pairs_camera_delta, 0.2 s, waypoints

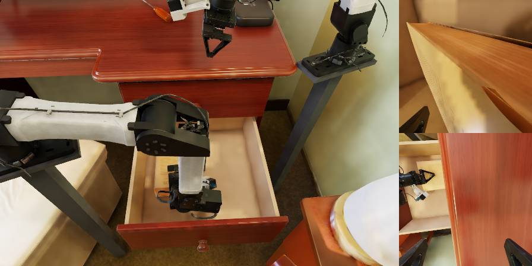R 29 -231 619, -20 53 83, 3 -84 54, 94. L -77 160 849, -20 -14 97, 5 99 15, 94. Camera 842, 0 -62 -79

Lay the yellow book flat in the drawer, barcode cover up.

R: position x=+0 y=+0 z=+0 rotation rx=+0.0 ry=+0.0 rz=-0.1 grip=+1 | L: position x=-11 y=+26 z=+2 rotation rx=-8.2 ry=-2.8 rz=+2.9 grip=+1
